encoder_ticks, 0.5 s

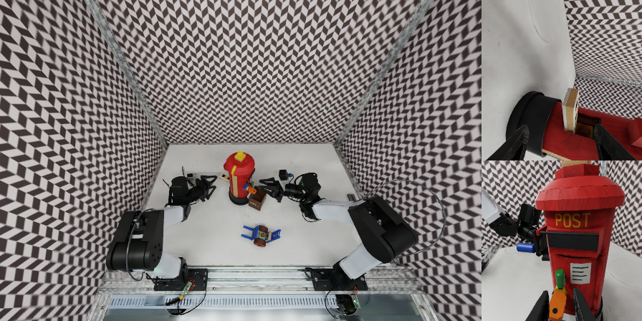R joints 23 98 38 60 -53 0, 318 -17 188, 23 97 -1, 97 -23 0, 25. L joints 1 91 30 37 44 -74, 376 202 107, 67 -67 -30, 24 -18 95, 65. Camera -44 66 797, 63 1 -78, 0 -100 -1
2315,3168,2477,2736,1448,2044,25,2064,3081,2387,2471,2548,1201,65

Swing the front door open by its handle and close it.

2315,3168,2477,2736,1448,2044,25,2064,3082,2387,2511,2563,1198,66
